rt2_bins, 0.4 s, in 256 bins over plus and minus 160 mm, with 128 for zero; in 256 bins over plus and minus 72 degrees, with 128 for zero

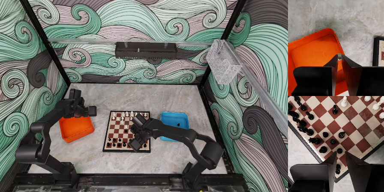R 219 -50 62, 21 26 -94, 76 -65 0, 17. L 362 312 100, 41 4 -91, 10 -100 0, 6. Camera -140 -52 867, 65 -2 -76, 0 -100 2

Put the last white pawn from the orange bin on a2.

0 153 74 144 128 128 104 199 131 30 138 128 128 114 255
